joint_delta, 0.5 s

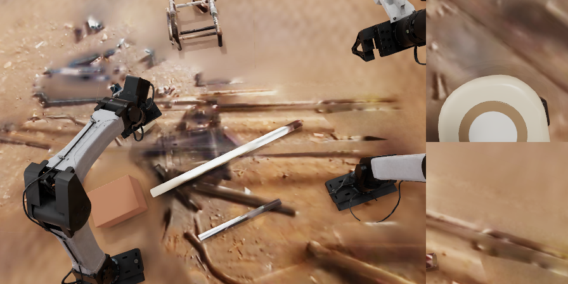R joints -13 77 98 -83 -5 -11, 277 -448 313, 46 -1 -89, -1 -100 1, 95. L joints -33 122 94 -46 -18 -47, 422 189 67, 39 12 -91, 27 -96 -1, 95. Camera -10 0 856, 32 -2 -95, -31 -95 -9

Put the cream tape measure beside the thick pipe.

L519549477585517536500
